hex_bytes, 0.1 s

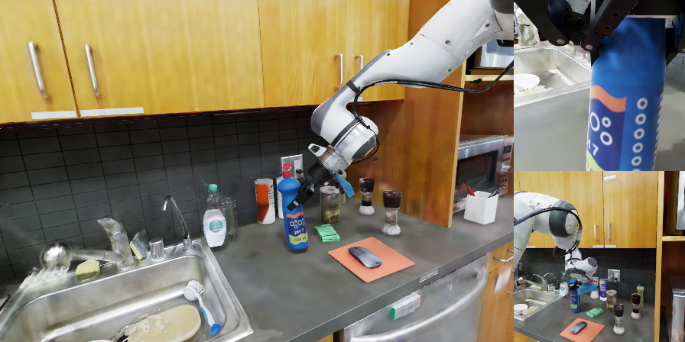R 87 285 767, -72 70 4, 10 5 99, 53. Camera 441, -2 21 98, 100 8 0

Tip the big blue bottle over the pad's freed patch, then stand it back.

7737527BD87D6EC7AADB5
